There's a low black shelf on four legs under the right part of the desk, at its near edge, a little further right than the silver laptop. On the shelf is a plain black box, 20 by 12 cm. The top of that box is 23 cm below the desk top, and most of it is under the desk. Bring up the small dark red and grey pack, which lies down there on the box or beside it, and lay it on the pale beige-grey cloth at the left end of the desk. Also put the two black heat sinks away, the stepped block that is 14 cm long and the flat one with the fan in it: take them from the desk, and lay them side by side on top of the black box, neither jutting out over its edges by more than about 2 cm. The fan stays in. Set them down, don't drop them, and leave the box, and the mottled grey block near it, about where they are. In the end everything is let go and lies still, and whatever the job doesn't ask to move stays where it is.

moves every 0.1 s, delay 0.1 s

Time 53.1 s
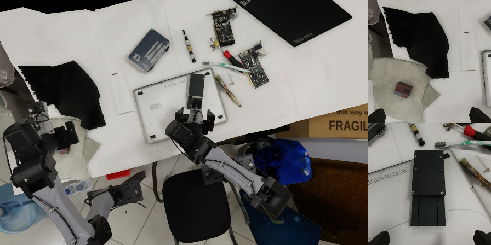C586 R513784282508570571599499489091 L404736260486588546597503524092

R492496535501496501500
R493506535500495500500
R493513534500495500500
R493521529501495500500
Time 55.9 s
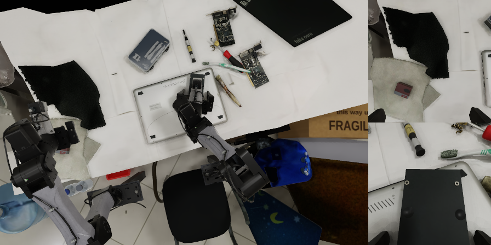C586 R514800301508569572599499489091 L404736260486588546597503524092

hold
R500500500500500500460
R500500500500500500460
R500500500500500500470
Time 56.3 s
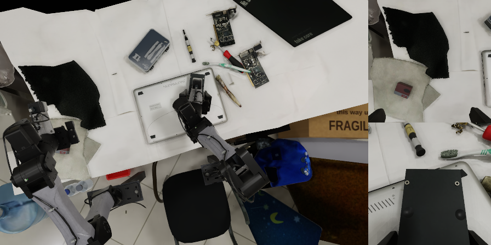C586 R514800301508569572599499489065 L404736260486588546597503524092

R500500500500500500486
R500500500500500500486
R500500500500500500486
R501486500
R502472500
R511461498
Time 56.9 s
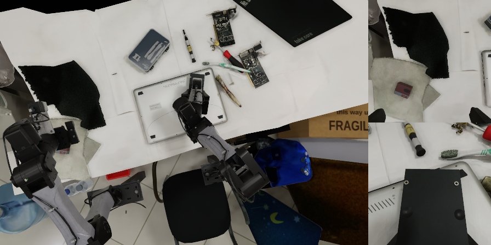C586 R514800300508569572599499489057 L404736260486588546597503524092

R518452500
R529454500
R536463498501499500490
R538472495500497499490
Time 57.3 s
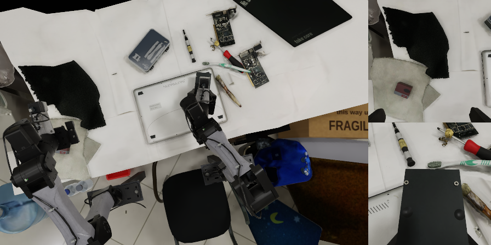C586 R519791300509569572599500488057 L404736260486588546597503524092

R539480491499496499490
R538487487498494499490
R537491485498494499490
R535492484499493499490
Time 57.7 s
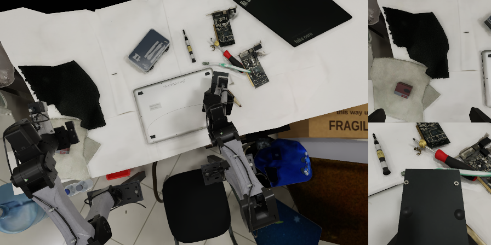C586 R536785298510569571599500485057 L404736260486588546597503524092

R533492484500492500490
R532493484500492500490
R529494483501492500490
R527495482501491500490
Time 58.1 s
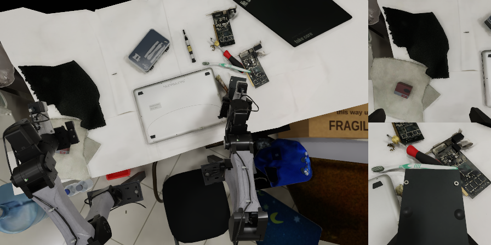C586 R552784293512571570599500483057 L404736260486588546597503524092

R525496482502490501490
R524496481502490501490
R521496481503490501490
R518496480503489501490
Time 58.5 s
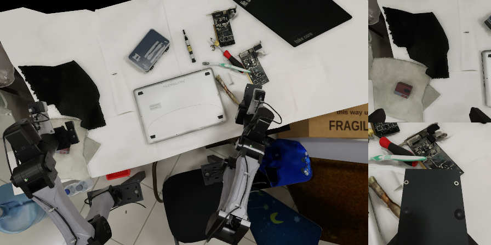C586 R566786286513572568598500481057 L404736260486588546597503524092

R517496479504489500490
R517497478504489500490
R515498479504489500490
R514498479505489501490
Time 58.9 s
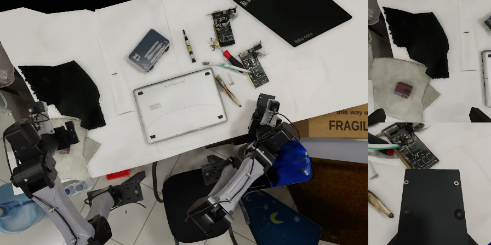C586 R578787277515572567598500479057 L404736260486588546597503524092

R514497479505489501490
R516492479507490499490
R517488480508490497490
R518485480508490496490
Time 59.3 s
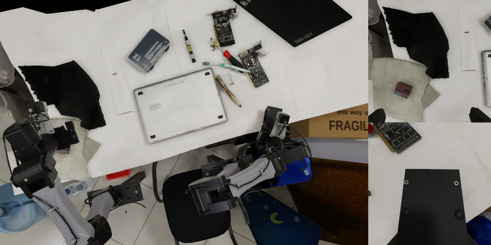C586 R586793266512575565597504478057 L404736260486588546597503524092

R517486480508491496490
R516490478508491497490
R515493477508492498490
R514495477508493499490
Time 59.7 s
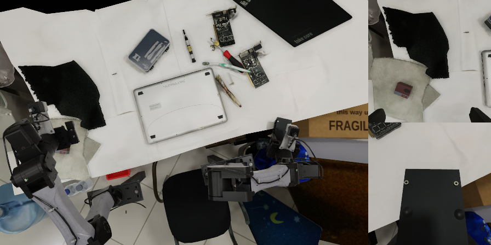C586 R594795257513574566598502478057 L404736260486588546597503524092

R511500480508493498490
R509505481508493498490
R508509483508494499490
R506514487508494499490
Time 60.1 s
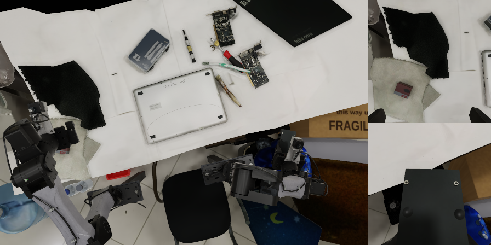C586 R600800246512575566598502481057 L404736260486588546597503524092

R505518491508494498490
R505523493507494497490
R504526496507494497490
R503529499506494496490
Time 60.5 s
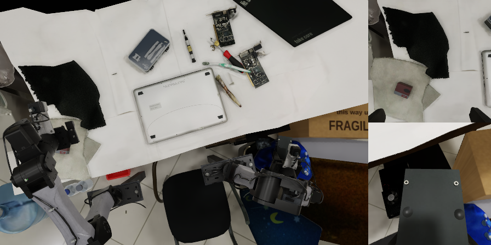C586 R601812240506573568599505486057 L404736260486588546597503524092

R501530501505495496490
R499532504505495497490
R494534507505495498490
R490535509505495500490
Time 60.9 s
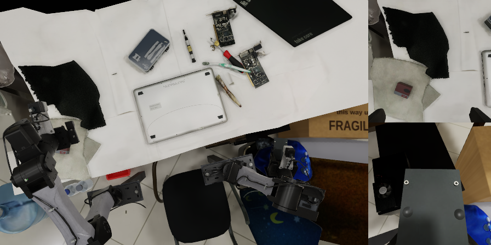C586 R601825238504572569600502492057 L404736260486588546597503524092

R491521508504497500490
R492517510504497500490
R491515511504497501490
R488517513505497503490
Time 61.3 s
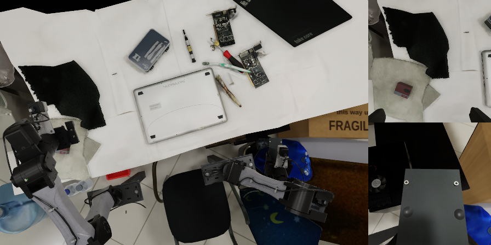C586 R600835239504573569600499496057 L404736260486588546597503524092

R486515513506497504490
R488510513505497503490
R489506512505497504490
R490503512505498504490
